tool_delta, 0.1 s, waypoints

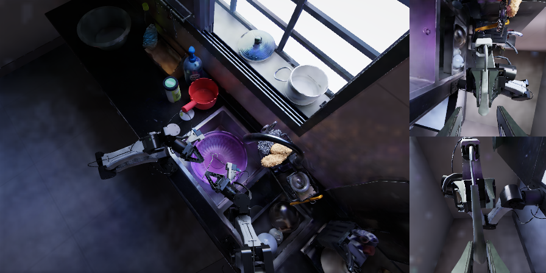R 13 878 136, -79 -9 61, -12 99 -2, 17. L -19 874 198, 84 22 -51, 20 -98 -9, 41. Camera 1101, 0 94 34, 100 0 0

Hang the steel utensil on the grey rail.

R501495497501501498494 L499512496497503505501
